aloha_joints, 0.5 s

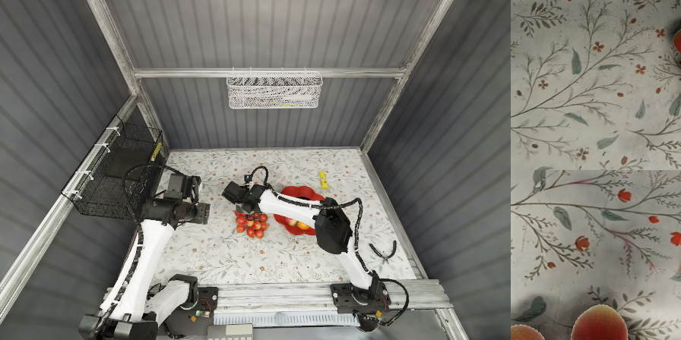R joints 58 129 111 -51 28 51, 336 90 95, 55 1 -83, 3 -100 0, 13. L joints -9 59 64 -67 -1 0, 235 270 212, 45 -7 -89, -15 -99 -1, 67. Camera -126 70 876, 64 -1 -77, -2 -100 0
[-0.158, 1.031, 1.119, -1.172, -0.012, 0.000, 0.69, 1.014, 2.253, 1.932, -0.897, 0.495, 0.898, 0.13]

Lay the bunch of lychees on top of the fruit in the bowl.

[-0.158, 1.031, 1.119, -1.172, -0.012, -0.001, 0.70, 0.927, 1.956, 2.014, -1.080, 0.460, 0.738, 0.00]
